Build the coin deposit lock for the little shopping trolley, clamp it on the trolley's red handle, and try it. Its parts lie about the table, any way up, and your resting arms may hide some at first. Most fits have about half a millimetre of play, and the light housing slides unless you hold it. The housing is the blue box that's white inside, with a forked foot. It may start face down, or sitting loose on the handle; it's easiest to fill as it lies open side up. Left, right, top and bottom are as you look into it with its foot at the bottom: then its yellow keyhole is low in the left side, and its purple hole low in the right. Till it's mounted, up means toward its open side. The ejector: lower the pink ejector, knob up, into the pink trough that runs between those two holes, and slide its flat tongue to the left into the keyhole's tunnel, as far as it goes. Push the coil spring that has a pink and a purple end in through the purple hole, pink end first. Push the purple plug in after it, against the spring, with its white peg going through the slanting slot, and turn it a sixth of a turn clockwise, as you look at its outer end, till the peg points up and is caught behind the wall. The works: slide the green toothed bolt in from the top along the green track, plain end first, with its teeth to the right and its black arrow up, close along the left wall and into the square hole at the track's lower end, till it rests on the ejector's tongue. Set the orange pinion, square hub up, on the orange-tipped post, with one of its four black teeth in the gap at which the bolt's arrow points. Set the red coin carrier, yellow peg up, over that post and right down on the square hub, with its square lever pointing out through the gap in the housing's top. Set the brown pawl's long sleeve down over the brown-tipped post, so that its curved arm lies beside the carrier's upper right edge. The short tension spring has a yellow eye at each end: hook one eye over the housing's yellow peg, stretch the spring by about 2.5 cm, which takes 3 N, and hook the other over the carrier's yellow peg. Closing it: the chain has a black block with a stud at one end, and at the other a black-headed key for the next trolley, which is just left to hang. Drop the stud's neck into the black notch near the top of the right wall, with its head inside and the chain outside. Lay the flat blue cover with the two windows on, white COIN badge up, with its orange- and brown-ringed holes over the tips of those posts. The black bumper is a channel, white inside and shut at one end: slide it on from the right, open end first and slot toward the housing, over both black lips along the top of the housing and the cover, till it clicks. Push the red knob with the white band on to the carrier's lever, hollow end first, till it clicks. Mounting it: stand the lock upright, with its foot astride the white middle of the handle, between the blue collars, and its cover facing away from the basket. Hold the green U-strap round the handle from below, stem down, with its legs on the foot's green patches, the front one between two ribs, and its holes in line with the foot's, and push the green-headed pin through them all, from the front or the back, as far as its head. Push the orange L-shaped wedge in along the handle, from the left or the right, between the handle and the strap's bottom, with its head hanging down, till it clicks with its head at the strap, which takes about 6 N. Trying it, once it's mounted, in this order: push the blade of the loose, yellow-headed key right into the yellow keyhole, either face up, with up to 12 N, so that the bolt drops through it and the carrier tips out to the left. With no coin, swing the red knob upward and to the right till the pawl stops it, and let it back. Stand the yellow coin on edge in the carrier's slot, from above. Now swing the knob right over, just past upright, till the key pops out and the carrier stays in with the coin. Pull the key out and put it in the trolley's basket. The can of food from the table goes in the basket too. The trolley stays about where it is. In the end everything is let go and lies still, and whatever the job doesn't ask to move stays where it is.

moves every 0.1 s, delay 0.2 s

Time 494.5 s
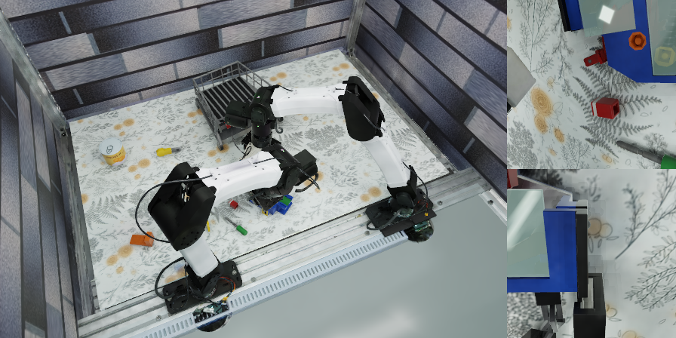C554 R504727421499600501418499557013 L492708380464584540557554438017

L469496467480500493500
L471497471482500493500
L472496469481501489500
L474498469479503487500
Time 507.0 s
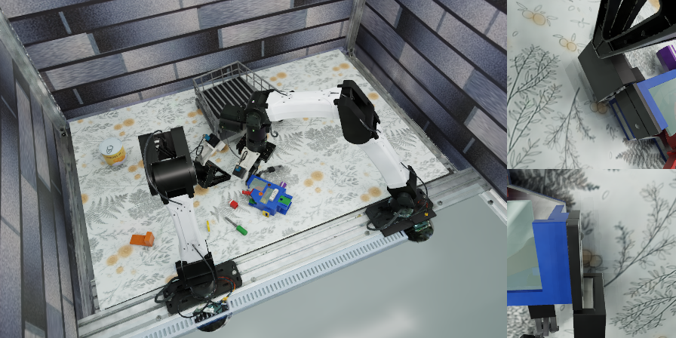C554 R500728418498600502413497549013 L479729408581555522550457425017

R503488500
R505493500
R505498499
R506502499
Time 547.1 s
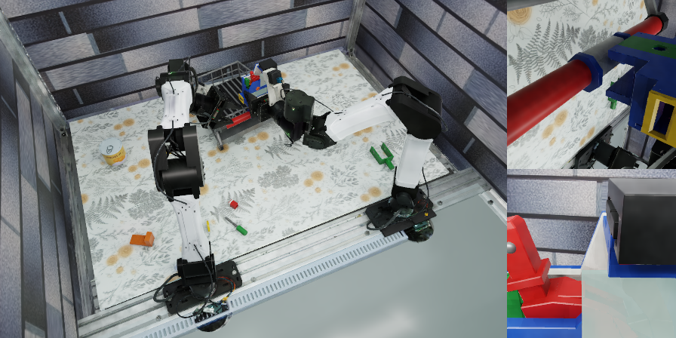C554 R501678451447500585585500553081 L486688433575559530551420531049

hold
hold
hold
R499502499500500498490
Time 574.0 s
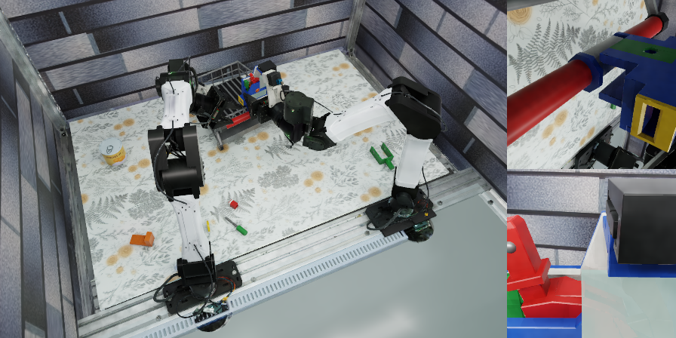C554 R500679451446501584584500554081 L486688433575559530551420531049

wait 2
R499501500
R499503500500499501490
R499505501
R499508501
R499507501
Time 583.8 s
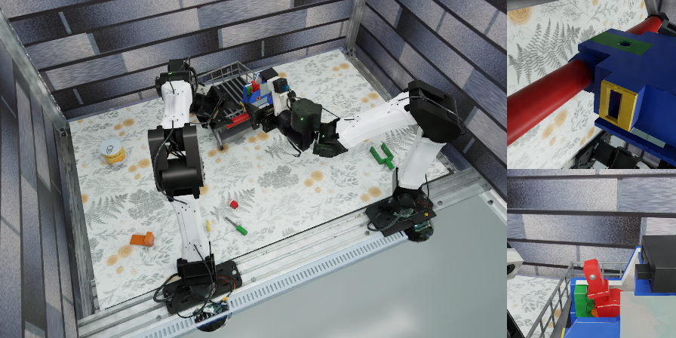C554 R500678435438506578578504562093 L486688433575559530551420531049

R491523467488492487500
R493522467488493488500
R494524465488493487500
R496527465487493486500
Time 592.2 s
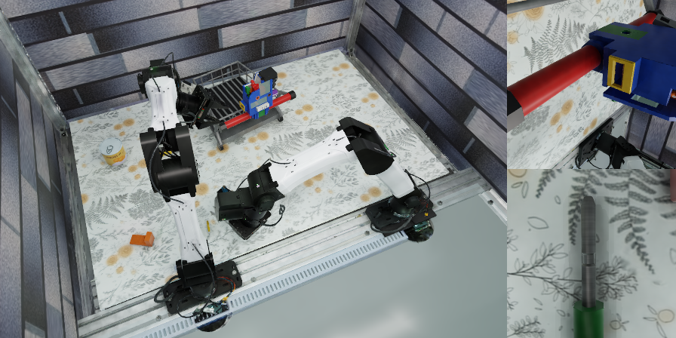C554 R491735365481598510569506572034 L477683429575559529551420531049

R499502500
R499502500
R499502499
hold
hold
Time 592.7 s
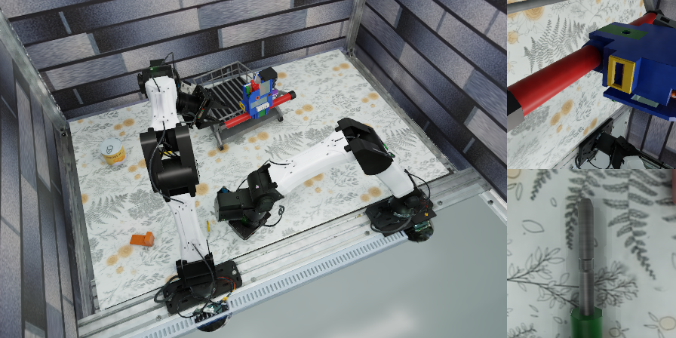C554 R491736365480598510569506572034 L477683429575559529551420531049

hold
hold
hold
R500500500500500499476
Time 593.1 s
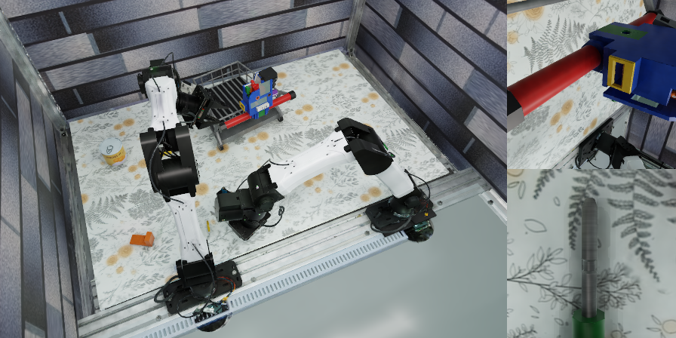C554 R491736365480597510568506573034 L477683429575559529551420531049

R500500500500500499476
R500500501500500499487
R500499500500500500495
R500499500500500500495
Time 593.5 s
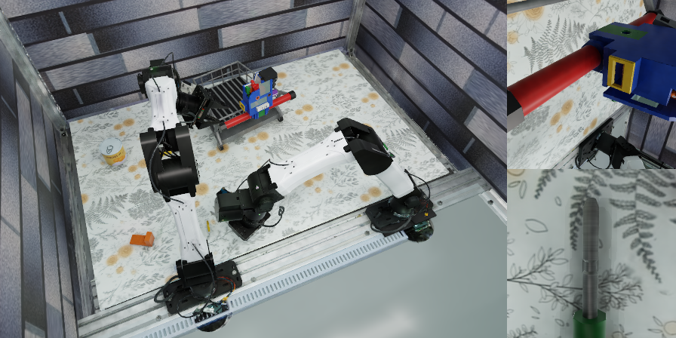C554 R491736365480598510568506573015 L477683429575559529551420531049

R500499500500500500495
R500499500500500500505
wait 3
R501481501
R501463502500501500500
R508458513501507500500
R515459523502512500500
R521467527502514500500
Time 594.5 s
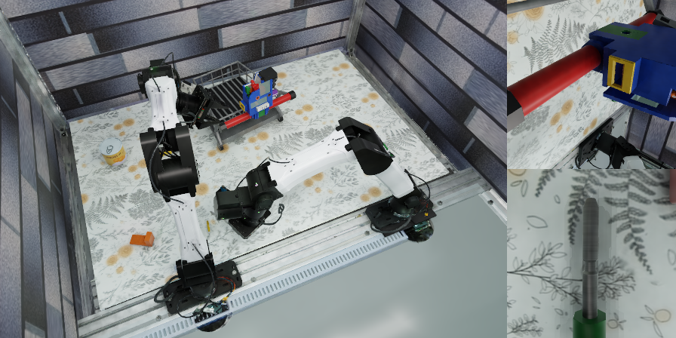C554 R491732365481598510568505573015 L477683429575559529551420531049

R525471533503517501500
R527477536504519502500
R524482532504517502500
R523487533505518503500
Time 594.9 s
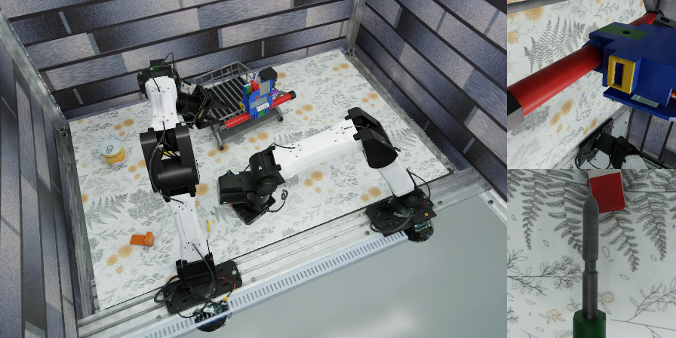C554 R497726374486598513578503563015 L477683429575559529551420531049

R524490534506519503500
R521491530505517504500
R519495531506518505500
R517499530506517506500
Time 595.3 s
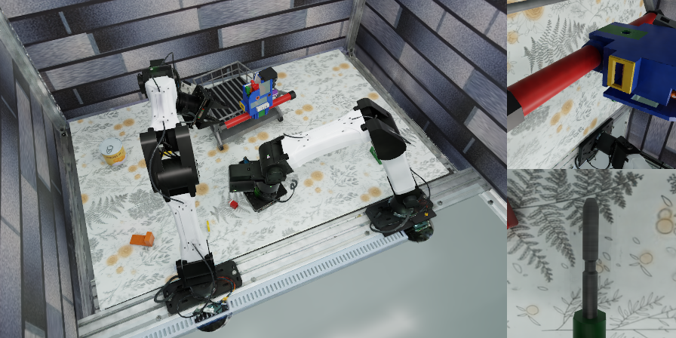C554 R506727383493598517587497549015 L477683429575559529551420531049

R518502528506517506500
R511498522505513506500
R503498515505509507500
R497500510504506507500
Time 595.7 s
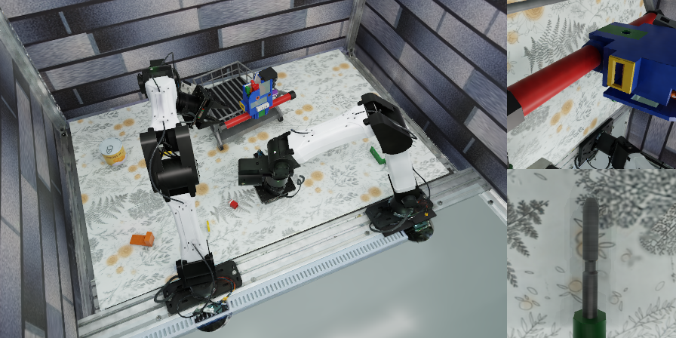C554 R513731391498598521593495536015 L477683429575559529551420531049

R498502508504504507500
R499503508504504506500
R499500507504503505500
R497498506504503505500
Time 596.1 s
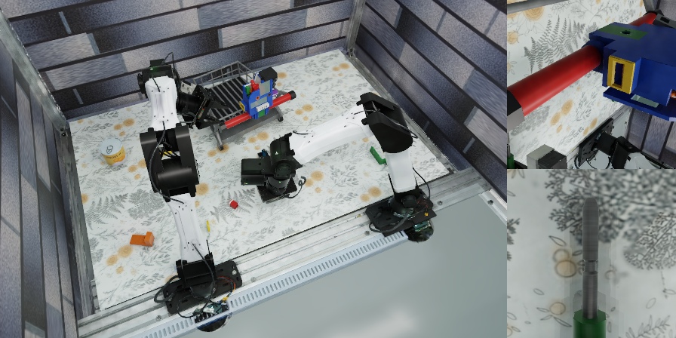C554 R513734392496598521594497533015 L477683429575559529551420531049

R497499506504503505500
R499502506504503504500
R500504506504502503500
R500504506504502503500
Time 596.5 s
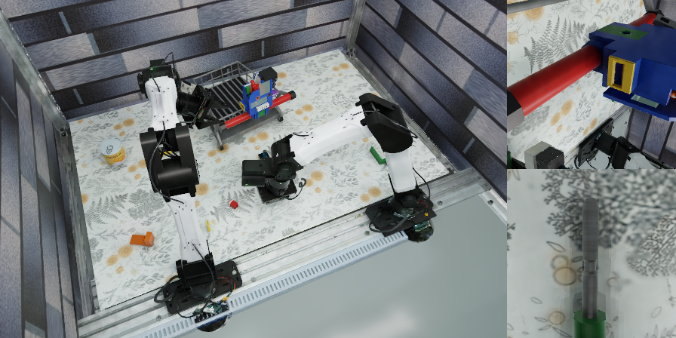C554 R513736392494597522595499532015 L477683429575559529551420531049

R500503506504502503500
R500501506504502502500
R501501505503502502500
R501501505503502502500
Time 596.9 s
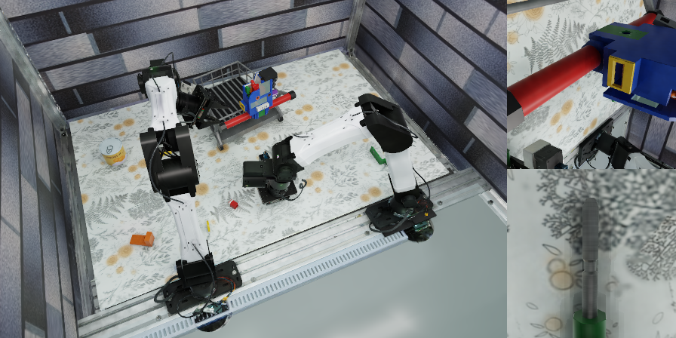C554 R513736392494597522595499532015 L477683429575559529551420531049

R502501505503502502500
R501501505503502502500
R502501504503502501500
R502501504503502501500
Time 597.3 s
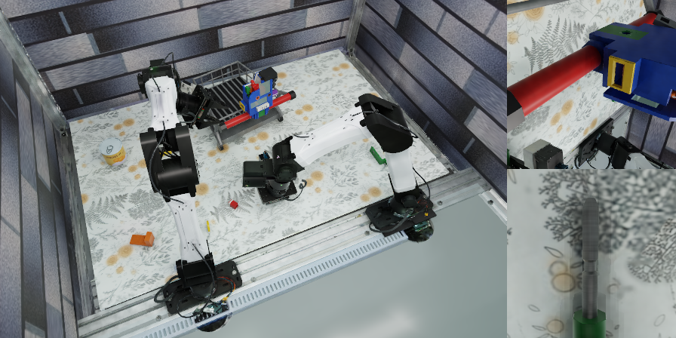C554 R513736393493597523595500531015 L477683429575559529551420531049

R502501504
R503501503
R503501502
R503501502501500500519
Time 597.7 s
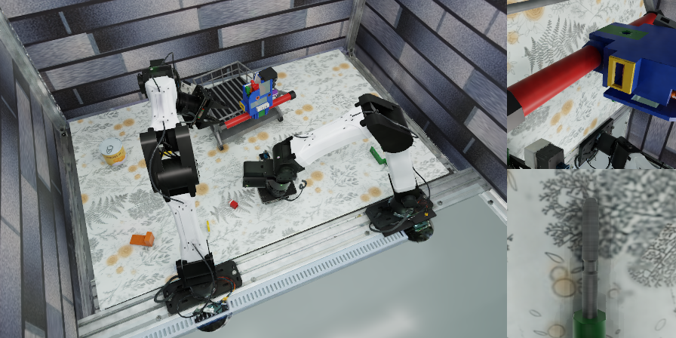C554 R512737393492597524595500530015 L477683429575559529551420531049

R503501502501500500519
R503500502501500500512
R501498501
R501498501
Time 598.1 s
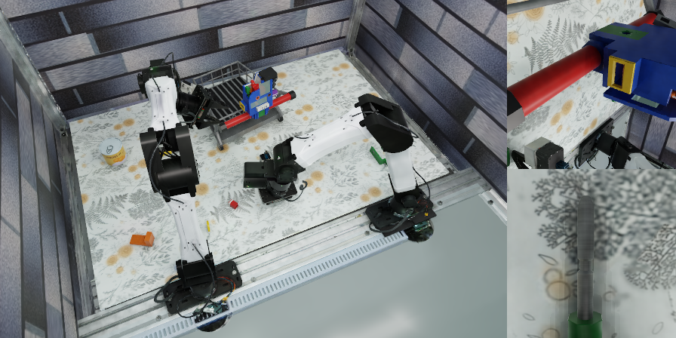C554 R513737393493597524595500530032 L477683429575559529551420531049

R501498501
R501498501
R501498501
R500498501
hold
R499498500
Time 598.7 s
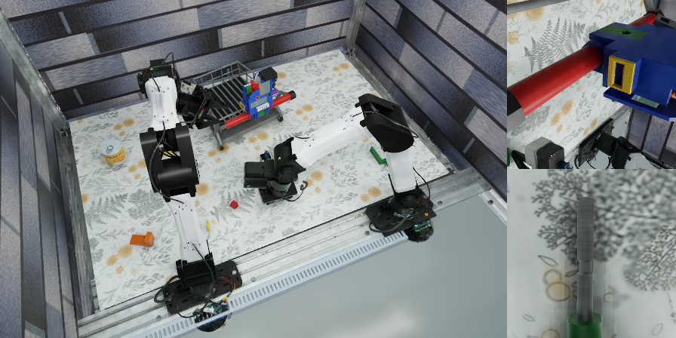C554 R513737394492597525595500530032 L477683429575559529551420531049

R499498499
R499498499
hold
R499498499
R499498499
R499498499
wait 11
R501485497
R503471494
R504469494
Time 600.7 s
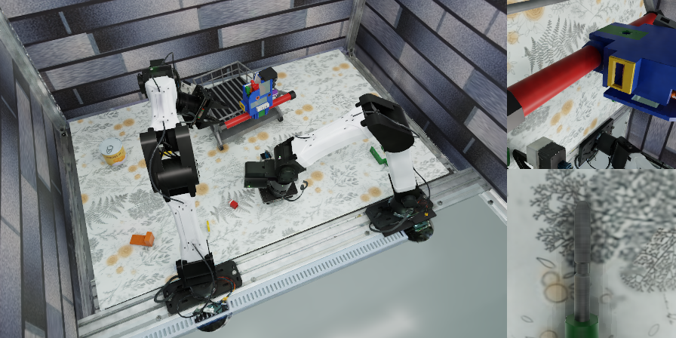C554 R513737394492596525595500530032 L477683429575559529551420531049

R514472505499501498500 L511500496501501506500
R526480514498500495500 L522499492503503511500
R533485521497500493500 L530497488504503514500
R538488525497499493500 L536491484507503516500
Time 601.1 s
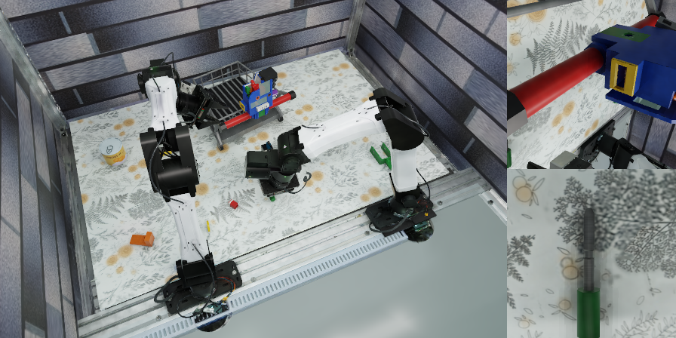C554 R514725394490596525595503530032 L478685430573562529554422531049

R542492525497498493500 L533487484510501516500
R543496522496497492500 L530488486511500516500
R543497520496496493500 L529489488513498515500
R542497519496496494500 L529489489515496514500
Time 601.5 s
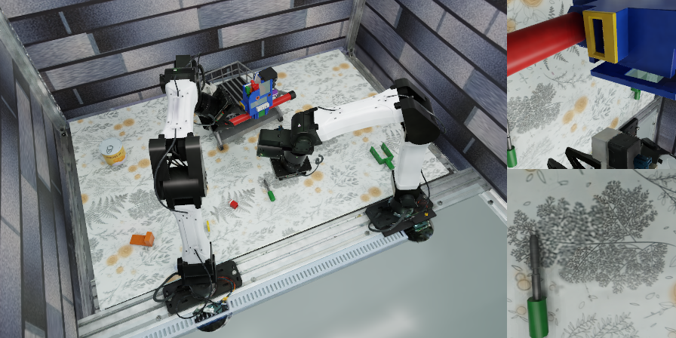C554 R524719404492597523596501527032 L491683424565570529566429523049

R543498517496496494500 L529488489516495513500
R543499516496495495500 L528483491518493510500
R544500514495495495500 L527480493520492508500
R544501513495495495500 L525480493520491506500
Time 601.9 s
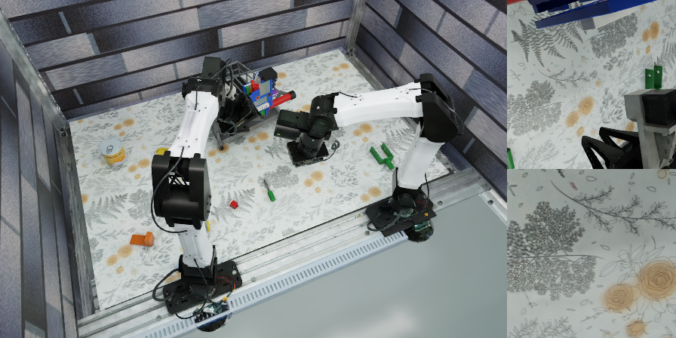C554 R537715412494598520596500526032 L503681418556574537576436515049

R544501510495495496500 L525478493521490502500
R545502509496494497500 L524476493522489499500
R545502507496494497500 L523474493522488497500
R545503505496494497500 L513476500517490497500
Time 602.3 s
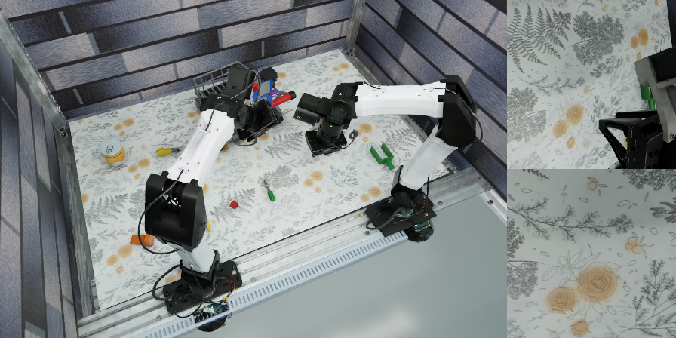C554 R550712417495598518596500526032 L513678412551570549578438508049

R545504503496494497500 L504480506513492497500
R545505502495494498500 L497486509509493498500
R545505500496493498500 L496491506506495499500
R544506499496493499500 L497492503505497499500
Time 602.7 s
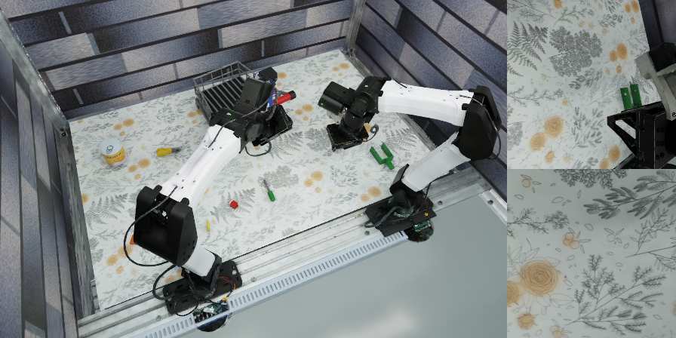C554 R565710421494598517597501526032 L518675411549564560577436505049

R543508496496492499500 L498492502505498499500
R543509495497492499500 L499493501504499499500
R542510493498491499500 L500494500503499499500
R540510492498490499500 L500496501
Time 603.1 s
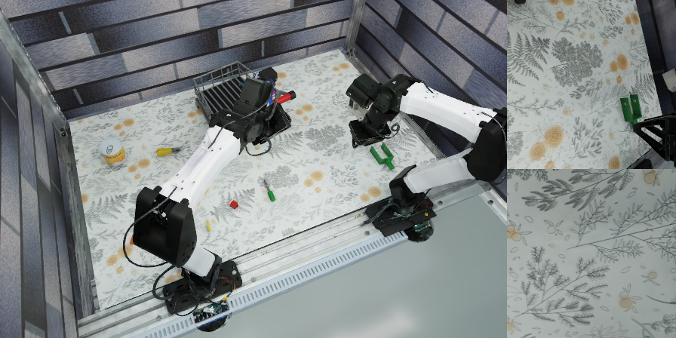C554 R580709423493598518597502525033 L517674411547562563577436505049

R540512491498490500500
R539513491499489500500
R530514491499489500500 L501502499
R526515491500487500500 L501502499
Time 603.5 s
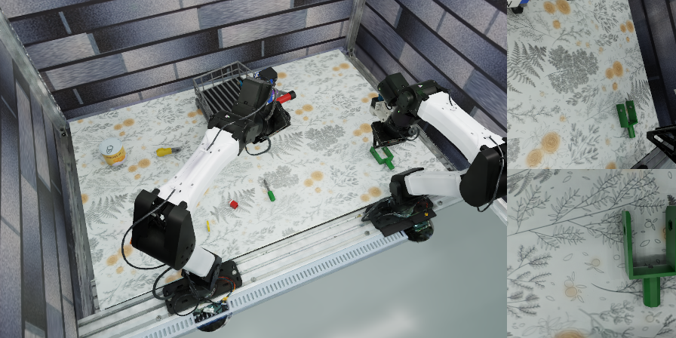C554 R596710422494598521597501523033 L516672412547560564576435505049

R522516492500487501500 L501502499
R521517493500489501500
R511520497500489502500
R502521501501489502500
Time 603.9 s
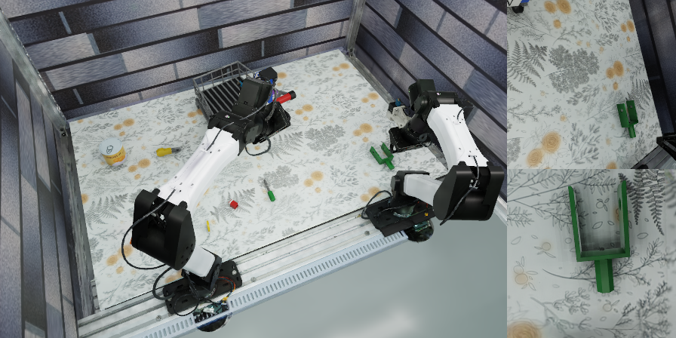C554 R607713419495597523597499525033 L516673412547560564576435505049

R498521504501490503500
R498518507502493503500
R498515508502495502500
R498514507502496502500
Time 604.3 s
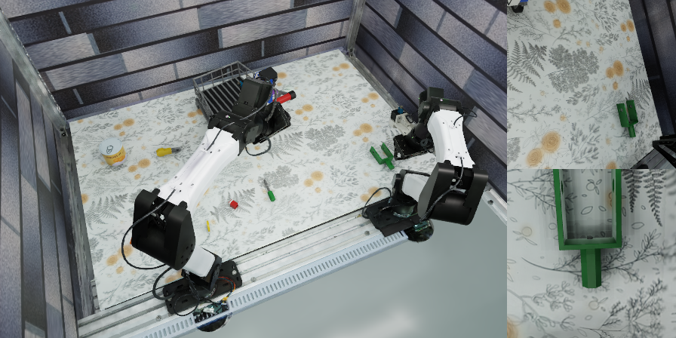C554 R609718418494597522595499531033 L517673412547560564576435505049

R498514506502497503500
R498514506501497503500
R498513505501497503500
R497510505501497503500
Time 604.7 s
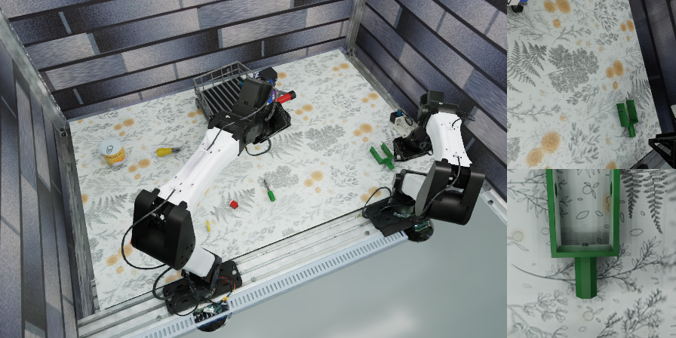C554 R610721419494597524595498532033 L517673412547560564576435505049

R497509504500498503500
R496507503500498503500
R496507503500498503500
R495507502499498503500
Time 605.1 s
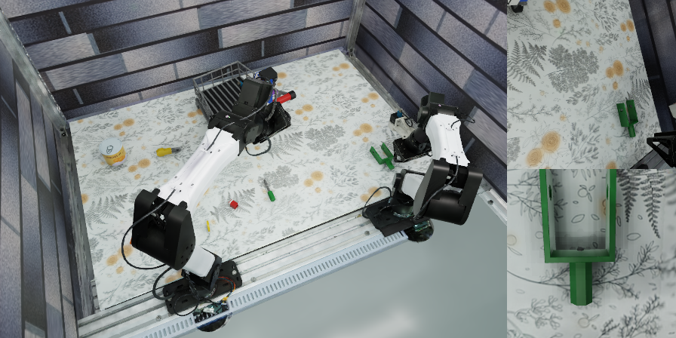C554 R610722419494597525594497533033 L517673412547560564576435505049

R495507502499498503500
R496506501499499503500
R497504501
R498502501
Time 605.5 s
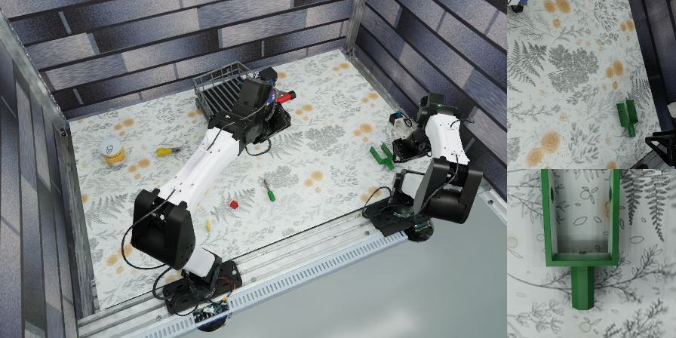C554 R610723420492597524594499534033 L517673412547560564576435505049

hold
hold
hold
hold
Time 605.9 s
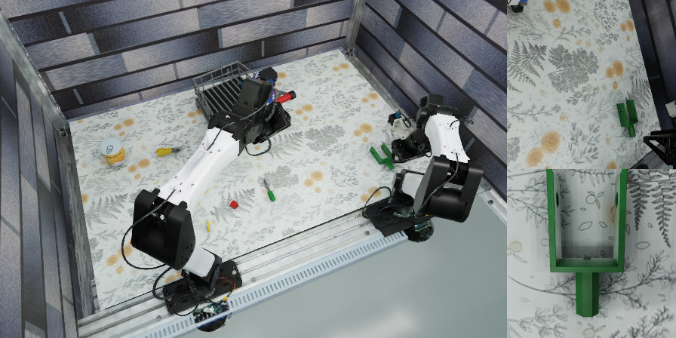C554 R609723420491596525594500534033 L517673412547560564576435505049

R500509506502500500500
R500517511504500500500
R500517512504500500500
R501515513504501500500
R500511513505501500500
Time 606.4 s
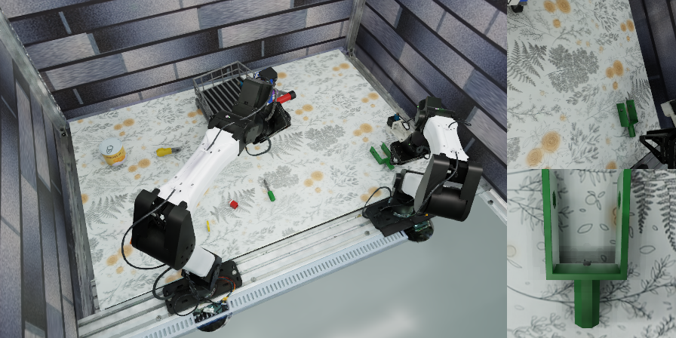C554 R609728420491597524594501534033 L517673412547560564576435505049

R499512510503501500500
R499509508
R499506506
R499506504
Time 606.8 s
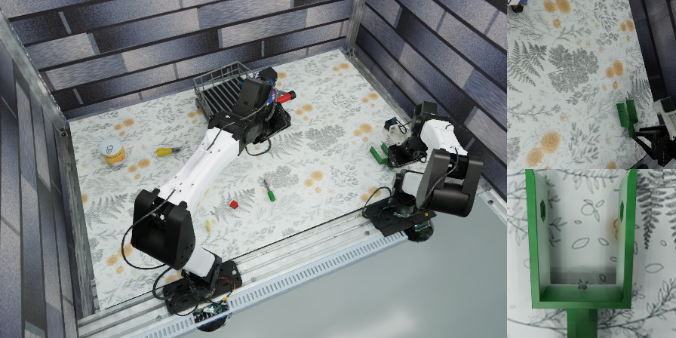C554 R609733423490596526594500535033 L517673412547560564576435505049

R499507502500501500500
R499507501
R499506501499501500500
R499504501
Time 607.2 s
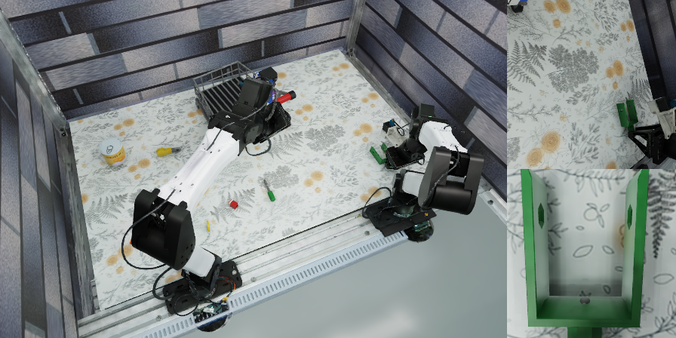C554 R608735423490596526594501535033 L517673412547560564576435505049

R500502502
hold
hold
hold
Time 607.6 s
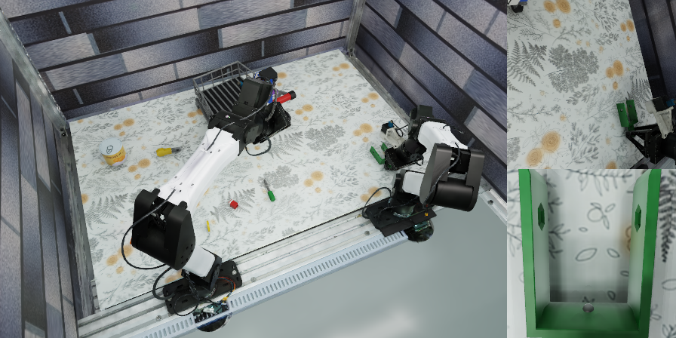C554 R608736423490596525594501535033 L517673412547560564576435505049

hold
hold
R500500499500501500476
R501500499500501500476
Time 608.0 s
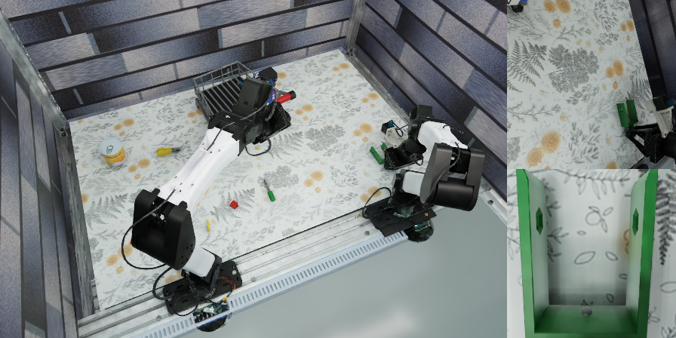C554 R608736423490596525594501535033 L517673412547560564576435505049

R501500499500501500487
R501500500500500499494
R501500500500500499494
R501500500500500500494
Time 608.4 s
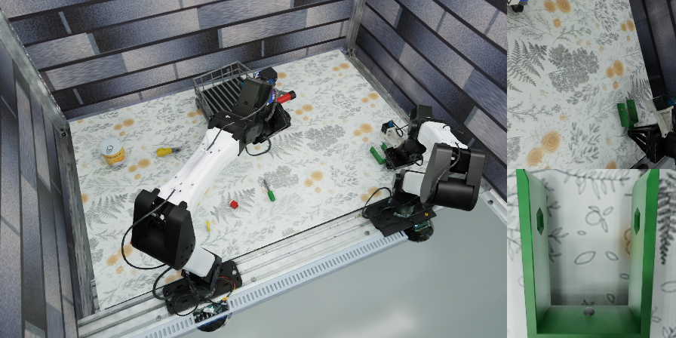C554 R608736423489596525594501534016 L517673412547560564576435505049

hold
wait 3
R498485501 L507509510500500500486
R496471502501499500490 L514518519500500500486
R495463502502499501490 L518521525501500500492
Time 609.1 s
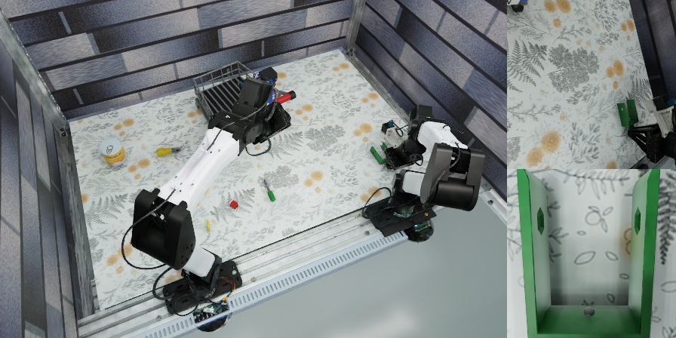C554 R608736423489596525594502534016 L517673412547561564576436505043

R483465509506497504490 L513511520
R471473510507496507490 L506496513505499498500
R462479511508494510490 L502487508506499497500
R459477515509496512490 L501487506506499497500
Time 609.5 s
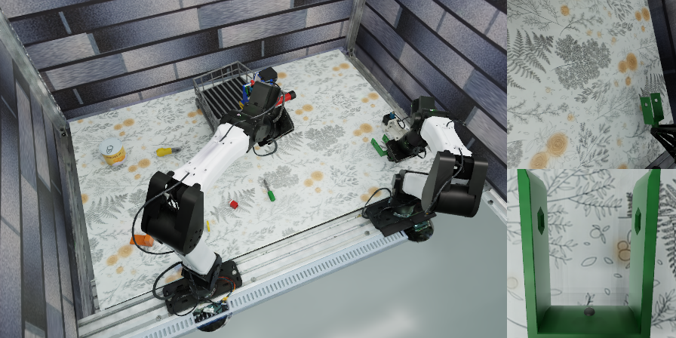C554 R604727425488595530592500539015 L521682416547564560578437507035

R458474519510496514490 L500488505505499498500
R456471522512496515490 L500490505504499498500
R455469523512496516490 L499490504504499499500
R454468521512496517490 L499492503503499499500
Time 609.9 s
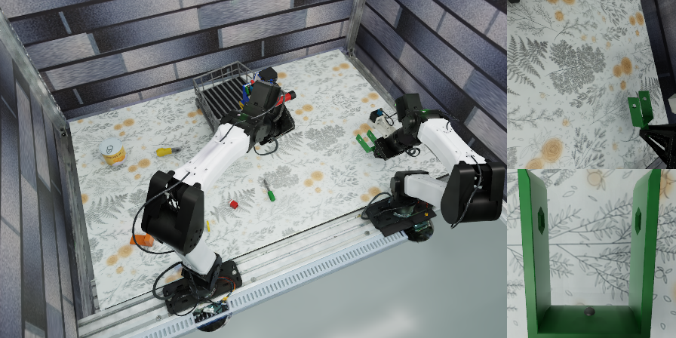C554 R592723427476591533588506548015 L522681417548563562577436505035

R453467521511495518490 L498493502
R452466519510495519490 L499494501
R450465518510494519490 L499495500
R450464516509493519490 L499496500
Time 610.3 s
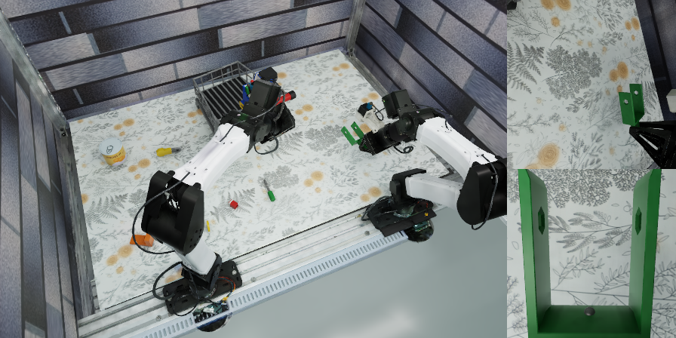C554 R580718430462585537582513555015 L522680418548561563576436505035

R449463514508492519490 L499497500
R449462513507492520490
R450462511507491520490
R449461508506490520490
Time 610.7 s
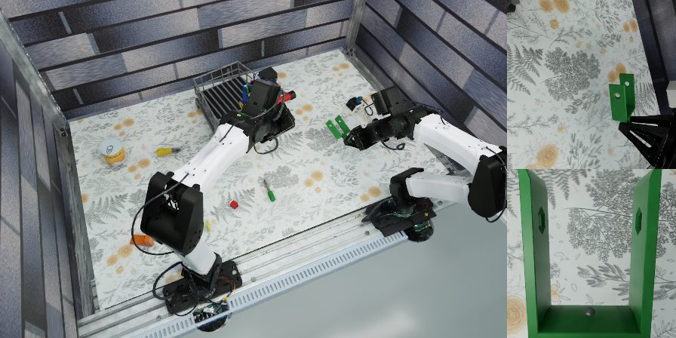C554 R566713431448577536575521563015 L521679418548561564576435504035

R448459506506489521490
R449458504505489520490
R449458502504489521490
R451458500504489520490
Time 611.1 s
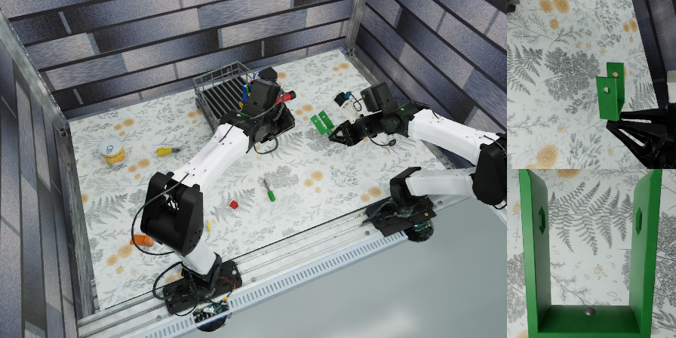C554 R554709430435570529564531570015 L521679418548561564576435504035

R454458499504489520490
R465463501504492516490
R469465501503493515490
R472467500503493513490
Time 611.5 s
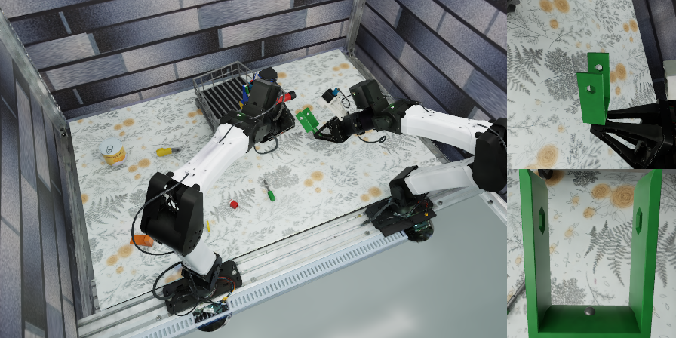C554 R543704429424561522553538576015 L521679418548560564576435504035

R473468499502492513490
R475470499503493512490
R478472500503494511490
R480473500503495510490
